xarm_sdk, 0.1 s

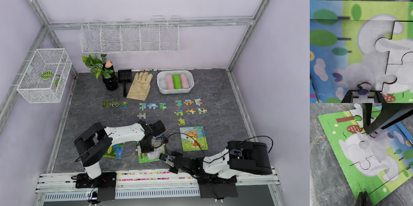R 98 -45 19, 43 67 -60, 90 -36 24, 0. L 160 47 21, 0 -1 -100, -99 -14 0, 26. Camera -144 12 970, 53 -1 -85, -3 -100 0
right.set_servo_cartesian([97.8, -45.2, 18.7, 158.6, -49.6, 84.8])
right.set_gripper_position(0)
left.set_servo_cartesian([160.3, 47.1, 20.8, -179.9, -0.6, -82.1])
left.set_gripper_position(237)

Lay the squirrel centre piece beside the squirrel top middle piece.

left.set_servo_cartesian([159.3, 49.9, 12.3, -180.6, 1.0, -81.2])
left.set_gripper_position(226)
